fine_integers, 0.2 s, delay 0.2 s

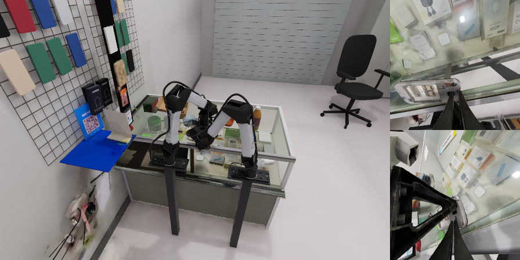R 216 92 21, 78 23 -58, -42 -50 -76, 0. L 248 75 28, -1 1 -100, -30 -95 0, 7. Camera -804 -96 845, 80 17 -58, 21 -98 0
21558,9202,2140,-21109,10359,-8950,0,24830,7503,2764,-30996,4723,201,703

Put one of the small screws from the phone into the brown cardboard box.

21341,8952,1554,-21391,10269,-8896,0,24851,7383,3195,-31044,4735,-9,632
